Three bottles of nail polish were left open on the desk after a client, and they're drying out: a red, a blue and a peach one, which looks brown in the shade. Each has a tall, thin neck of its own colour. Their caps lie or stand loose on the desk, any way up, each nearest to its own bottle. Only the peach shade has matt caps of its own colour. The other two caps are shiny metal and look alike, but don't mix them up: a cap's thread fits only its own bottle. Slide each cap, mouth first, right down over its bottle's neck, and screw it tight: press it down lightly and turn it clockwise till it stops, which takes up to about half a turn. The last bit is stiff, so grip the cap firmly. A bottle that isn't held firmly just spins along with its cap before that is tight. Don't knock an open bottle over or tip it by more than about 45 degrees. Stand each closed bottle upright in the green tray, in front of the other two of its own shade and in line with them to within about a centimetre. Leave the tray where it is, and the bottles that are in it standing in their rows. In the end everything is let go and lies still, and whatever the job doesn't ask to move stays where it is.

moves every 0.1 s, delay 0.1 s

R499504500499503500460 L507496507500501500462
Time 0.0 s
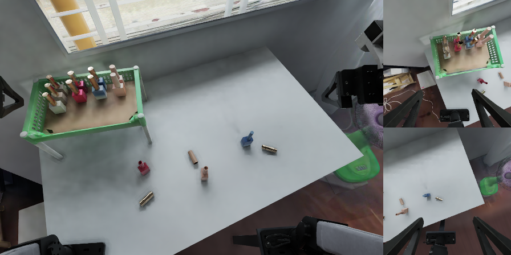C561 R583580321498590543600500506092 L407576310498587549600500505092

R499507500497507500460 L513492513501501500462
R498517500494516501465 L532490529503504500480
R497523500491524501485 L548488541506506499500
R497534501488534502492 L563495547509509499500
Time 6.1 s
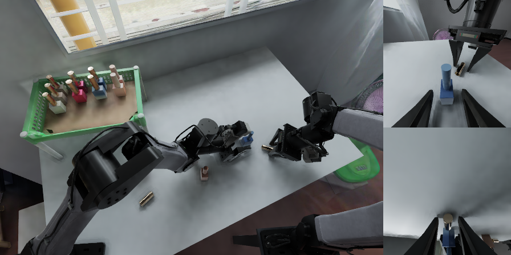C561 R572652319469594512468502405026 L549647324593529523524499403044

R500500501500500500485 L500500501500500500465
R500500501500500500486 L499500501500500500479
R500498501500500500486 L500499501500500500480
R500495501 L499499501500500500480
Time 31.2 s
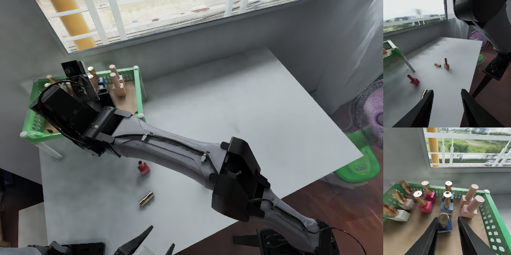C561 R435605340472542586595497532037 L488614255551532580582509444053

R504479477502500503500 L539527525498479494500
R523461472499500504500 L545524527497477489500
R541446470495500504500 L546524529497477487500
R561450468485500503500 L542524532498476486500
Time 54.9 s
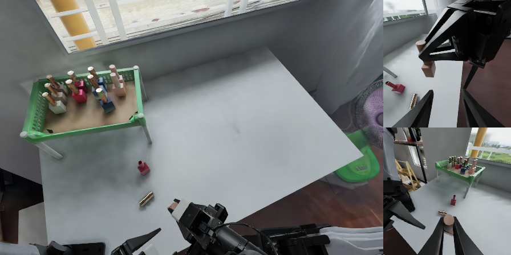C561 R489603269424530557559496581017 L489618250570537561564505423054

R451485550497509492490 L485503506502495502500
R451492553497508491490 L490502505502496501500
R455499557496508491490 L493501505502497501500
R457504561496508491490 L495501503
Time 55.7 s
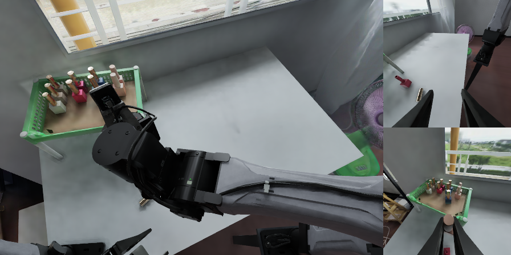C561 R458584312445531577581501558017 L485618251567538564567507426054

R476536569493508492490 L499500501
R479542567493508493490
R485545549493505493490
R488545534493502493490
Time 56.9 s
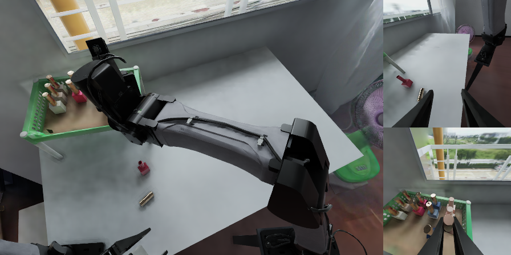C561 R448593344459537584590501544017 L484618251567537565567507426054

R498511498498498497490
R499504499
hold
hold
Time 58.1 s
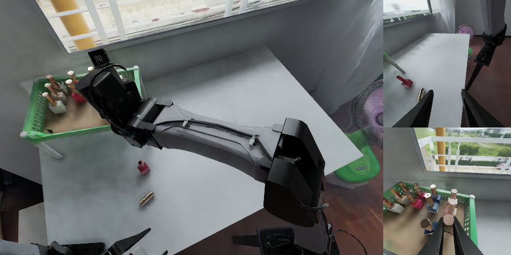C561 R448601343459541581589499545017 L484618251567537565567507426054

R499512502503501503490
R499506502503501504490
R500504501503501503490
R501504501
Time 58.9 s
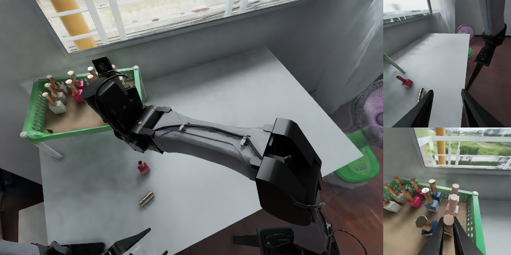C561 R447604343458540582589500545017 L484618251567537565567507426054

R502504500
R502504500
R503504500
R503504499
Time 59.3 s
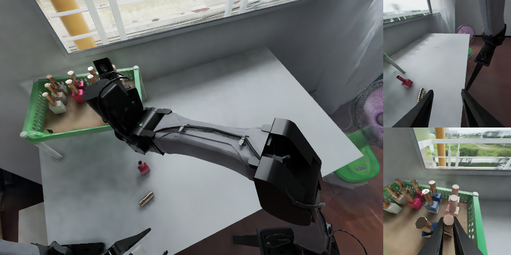C561 R447604343458537583589501545017 L485618251567537564567507426054

R502504499
R502504499
R503504500
R503504500
R502504499
R502504499
R502504499
R502504499
R501503499
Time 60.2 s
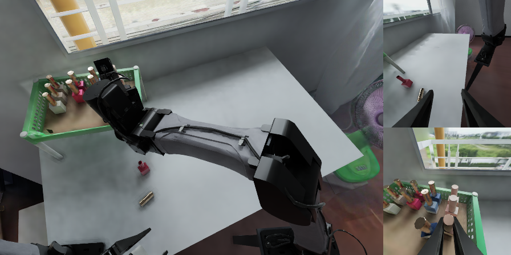C561 R447604343458537583590501544017 L485618251567537564567507426054

R501504499
R501504499
R501503499
R501503499
R501503499
R501503500
R501502500499500499521
R501502500499500499521
R500501499499500499518
R496490502502500504500
R494486503503500506500
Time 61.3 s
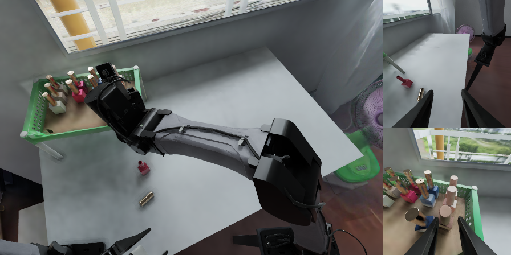C561 R449609342461543582589496545037 L485618251567537564567507426054

R495487503503500506500
R495486502503500506500
R496486501503500506500
R499481492502499505500
R504477484501498504500
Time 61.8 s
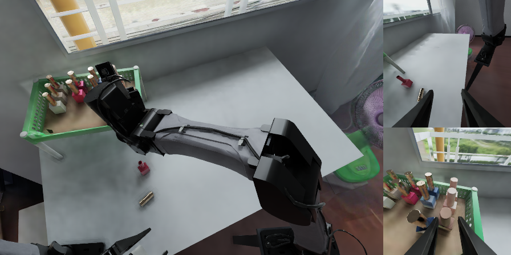C561 R448608343460541582590497544037 L485618251567537564567507426054

R507468470495491500500
R507454458491482498500
R504452446484470493500
R502461439479461487500
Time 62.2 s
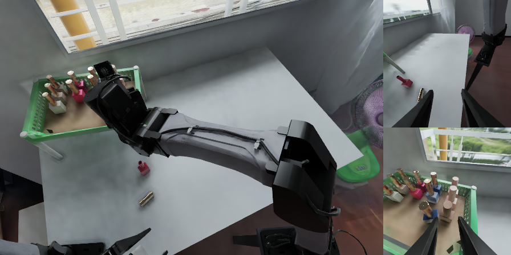C561 R450603337456546577586497551037 L485618251567537564567507426054

R501481435476454479500
R504497431475450473500
R512515429477448467500
R518529429478447463500
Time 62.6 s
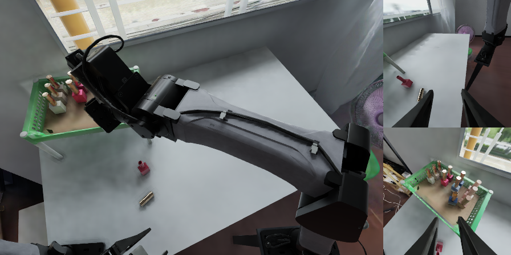C561 R448591321439564547559496581037 L485618251567537564567507426054

R519549430482447459500
R522559430486448457500
R520562431494448459500
R516558430500446462500
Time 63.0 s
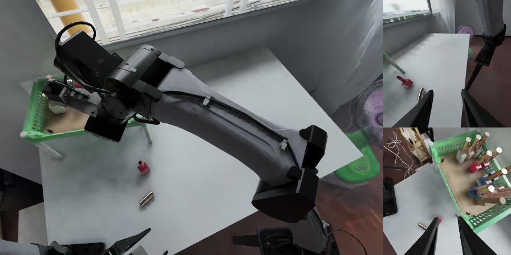C561 R449602306454588513509489599037 L485618251567537564567507426054

R522562429504446461500
R532566433506448459500
R549570442507455456500
R556569452508460457500
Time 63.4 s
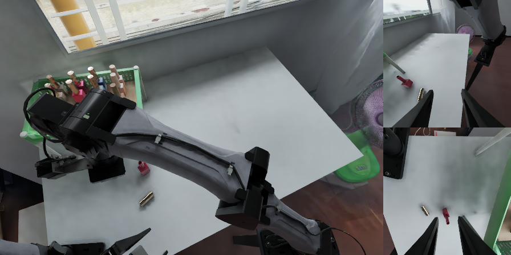C561 R450620287478598505460487591037 L484618251567537564567507426054

R549551469508470467500
R533525482507478481500
R513498495505487494500
R506486499503493500500
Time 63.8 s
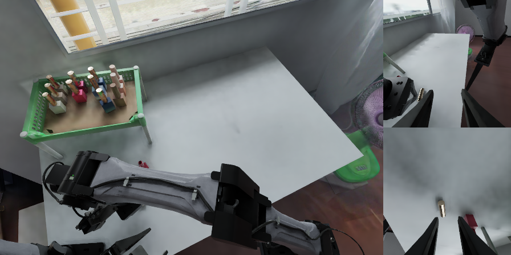C561 R464644276513598511431501573037 L484618251567537564567507426054

R505480500502497501500
R507481498
R509482497
R509482496
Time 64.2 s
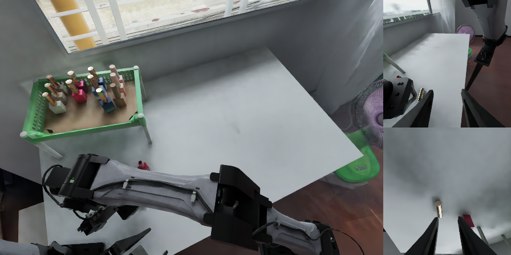C561 R463643277511598514430498571037 L484618251567537564567507426054

R509484496
R510490496
R511498496498499496500
R509503496498500495500
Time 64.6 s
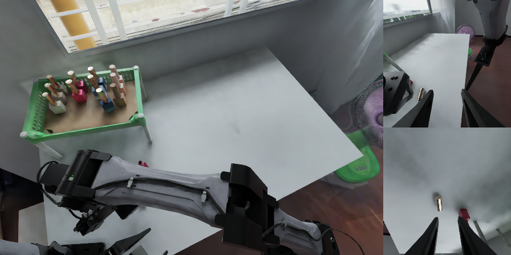C561 R464638277508599514430496571037 L484618251567537564567507426054

R506504497498500496500
R503503498
R499503499
R498503499
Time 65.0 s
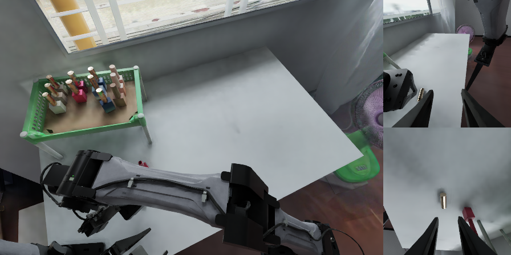C561 R466638276512598513429499571037 L484618251567537564567507426054

R497503500
R497503500
R497503500
R498504500
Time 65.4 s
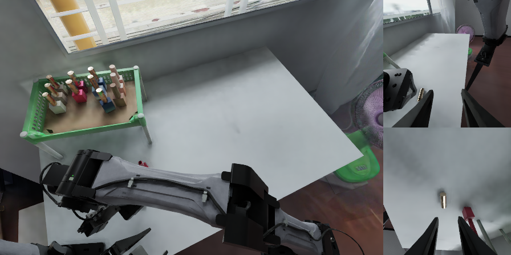C561 R466638277512598513429499571037 L484618251567537564567507426054

R499504500
R499505500
R500505500
R500504500
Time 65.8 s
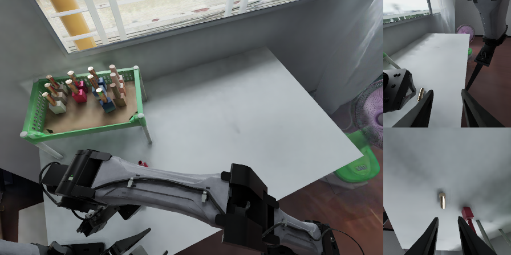C561 R466638277512598514429499571037 L484618251567537564567507426054

hold
hold
hold
R502505499498500502500
R504510499497500504500
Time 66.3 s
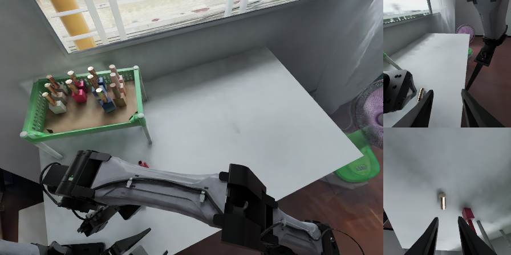C561 R466639277512598513429499571037 L484618251567537564567507426054

R508521498493500509500
R505520500491500516500
R495511505493500521500
R487511507495500520500
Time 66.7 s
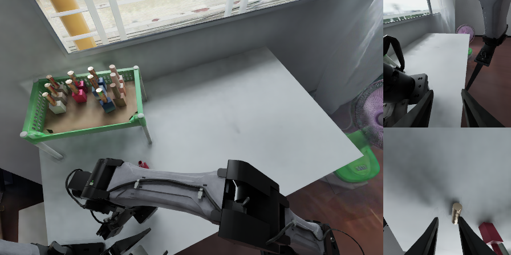C561 R474649274513599504429506571037 L484618251567537564567507426054

R484513505497500515500
R486511503499499511500
R485501503500499510500
R488501503500500509500
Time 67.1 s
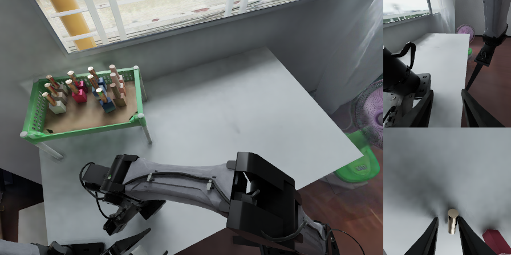C561 R473652275508600501429505570037 L484618251567537564567507426054

R488501503500500508500
R489501503500500508500
R489501503500500507500
R489501503500500507500
R490500503500500507500
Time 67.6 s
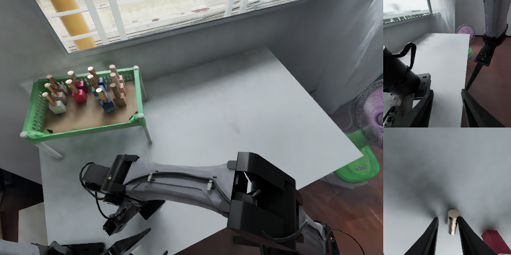C561 R473653275507600501429504570037 L484618251567537564567507426054

R490500503500500507500
R491501503500500506500
R491500503500500506500
R492500503500500506500
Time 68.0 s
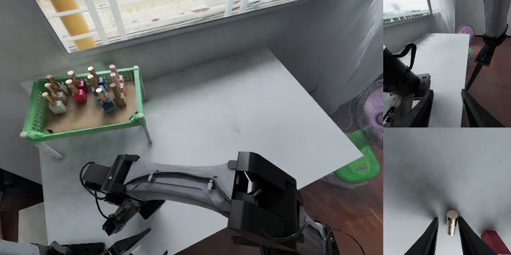C561 R472653275506600501429503570037 L484618251567537564567507426054

R492500503500500506500
R493500503501500505500
R493500503501500504500
R494500503501500503500
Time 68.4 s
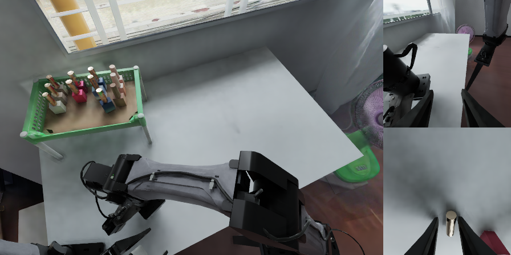C561 R472653275503600500429502570037 L484618251567537564567507426054

R495500502
R498500502
hold
hold
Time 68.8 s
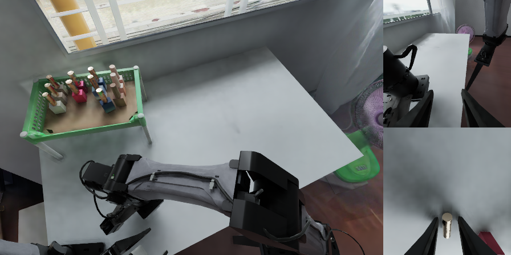C561 R470653275500600501428500570037 L484618251567537564567507426054

hold
R503500501500501499462
R504500501500501498462
R506500501500500496485
R507499502500500494485
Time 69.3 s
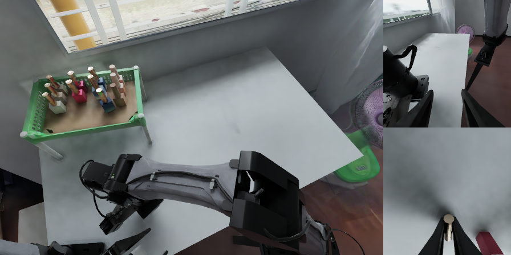C561 R470653275500600501428499570016 L484618251567537564567507426054

R506499502500500495485
R506499502500500494490
R507494501500500494490
R507490500500500494490
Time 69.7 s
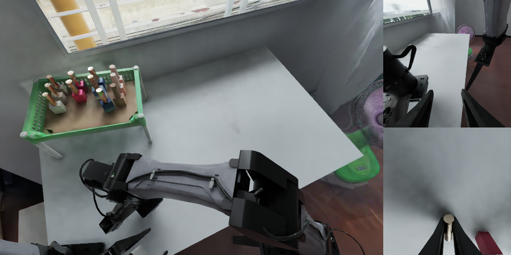C561 R469653276499600501429499570016 L484618251567537564567507426054

R518484501500505495490
R529479502500511495490
R555479505500525496490
R573476508500537499490
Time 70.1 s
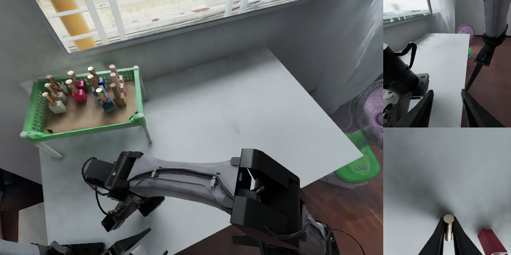C561 R474652276503600500432502573016 L484618251567537564567507426054

R581476512502546502490
R575479516504551506490
R558488514504546506490
R545495511504539505490
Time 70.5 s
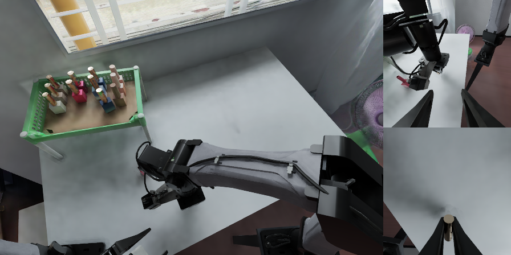C561 R505648281504600498474503596016 L484618251567537564567507426054

R521502507503526504490
R507507504503516503490
R498506503503509503490
R496504503502506503490
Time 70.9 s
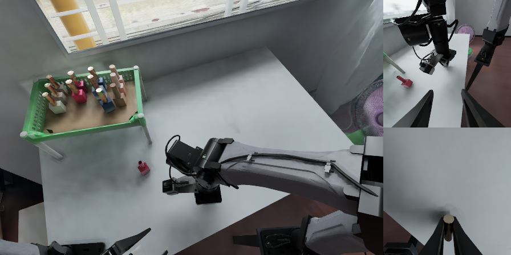C561 R511651283502600499492501600016 L484618251567537564567507426054

R497501503502504501490
R498498502501503501490
R500498501501503500490
R501498500500503499490
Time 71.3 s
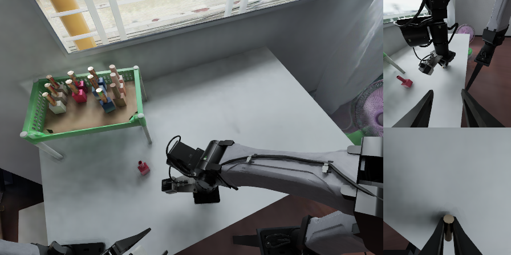C561 R510652284499600500493500600016 L484618251567537564567507426054

R502498500500503499490
R502497500500503499490
R502497500500503499490
R502497500
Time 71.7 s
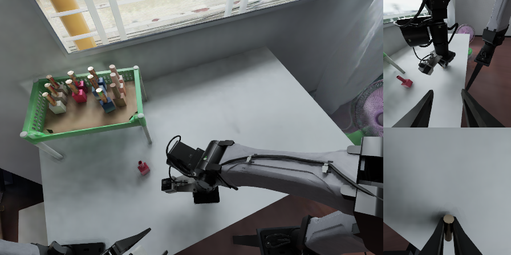C561 R510652284499600500494500600016 L484618251567537564567507426054

R502497500
R502498500
R502497500
R502497500
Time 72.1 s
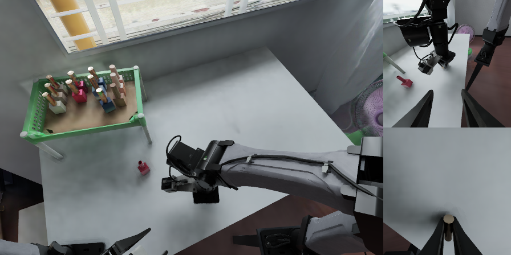C561 R510652284499600500496500600016 L484618251567537564567507426054

R501498500
R500498501
R499498501
R499497501
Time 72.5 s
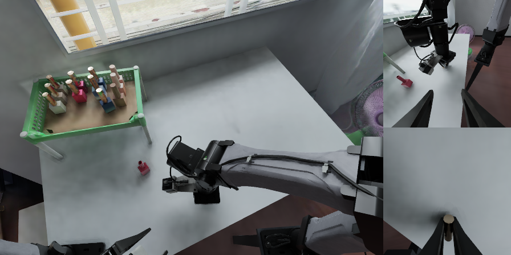C561 R510652283500600500496500600016 L484618251567537564567507426054

R498498501
R498498501
R498498501
R498498501
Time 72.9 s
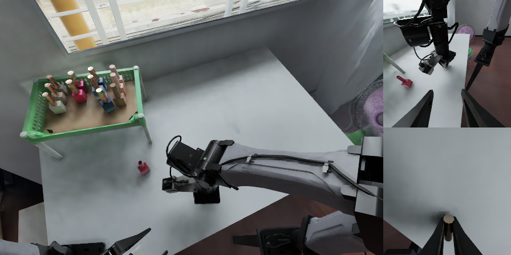C561 R510652283500600500496500600016 L484618251567537564567507426054

R498499501
R499499500
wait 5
R500500500500500500523 L499502506500501499500
R500500500500500500523 L498504512500502499500
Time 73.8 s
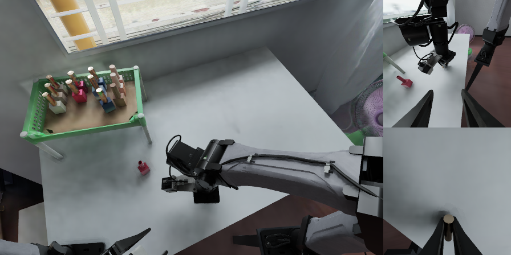C561 R510651283500600500496500600019 L484618251567537564567507426054

R500500500500500500518 L494511528500506498500
L493514537501509498500
R500497500500500498500 L492514540501514498500
R499495500500500497500 L496509533502519499500
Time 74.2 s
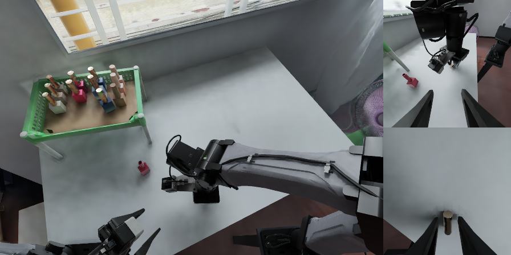C561 R510651283500600500496500600037 L478624264566537566570503429054

R498493499500500491500 L499506523501523501500
R498494499500500486500 L501508515501527504500
R499502498499500479500 L502509507499530504500
R504512494498500473500 L502508503499532501500
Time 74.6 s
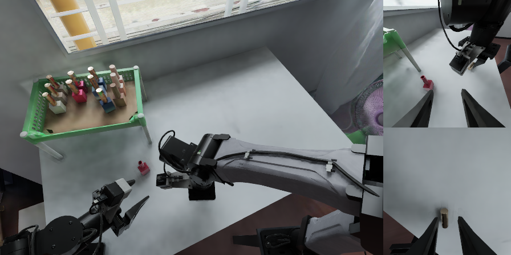C561 R505646285504600502497498600037 L468629282565541564570503428054

R510517493498501473500 L501507503500534497500
R513516493499501476500 L499505504503535492500
R515513494499501482500 L495499507508533487500
R514511496499500487500 L492491510515531482500
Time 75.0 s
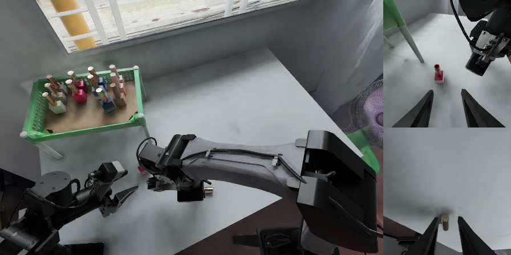C561 R505650284522597501497499600037 L458640289570551549561492421054

R512510496499500490500 L490485513521529482500
R510509496499499492500 L486481518524526484500
R509509496499499492500 L490474519525522487500
R508509496499499492500 L494476513522518490500
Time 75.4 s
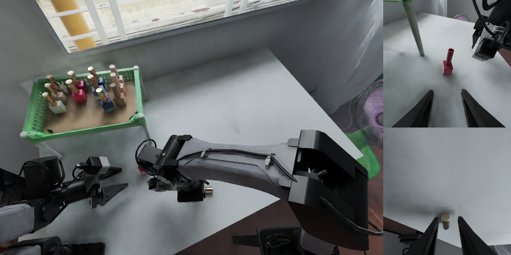C561 R506650284524597501498499600037 L451643294581541541549488414054

R508509496499499493500 L503484497512515492500
R507508496499499494500 L506490490505511492500
R505504498499499496500 L506491491502507493500
R503502499 L505492494500505493500
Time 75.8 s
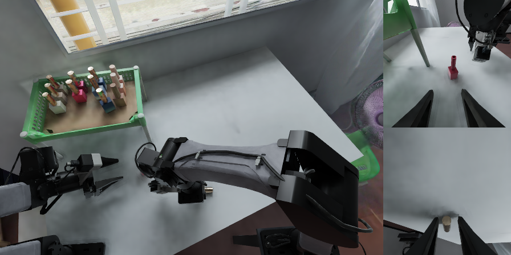C561 R507652284529596501497500600037 L450640296586535537539502408054

R502501499 L504492496499504493500
L504492496499503493500
L503492498499503494500
L502494499499502495500
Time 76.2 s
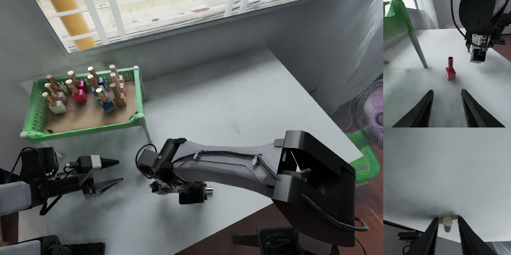C561 R508653283531595501497500600037 L451639295588532535536501407054

L501496499499501497500
L501498499
hold
hold
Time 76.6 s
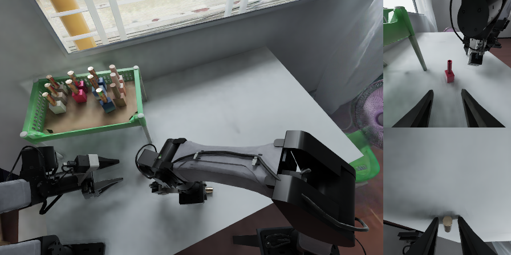C561 R508652283531595501497500600037 L451638295590529533535499406054

hold
L502502500
L504504500
L509509501500498500500
L514514500
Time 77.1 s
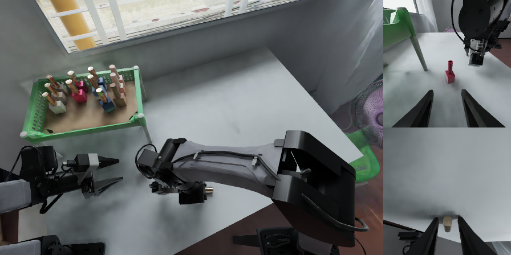C561 R508652283531595501497500600037 L451638295590529534536499407054

L517517502500496501500
L515515510503494502500
L515511515506492503500
L515508519508491503500
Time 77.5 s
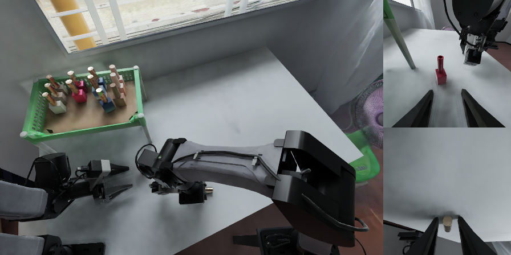C561 R508652283531595501497500600037 L458646292591529530534490406054

L517501523510491503500
L517498524509491502500
L513497521506490502500
L509497519504490501500
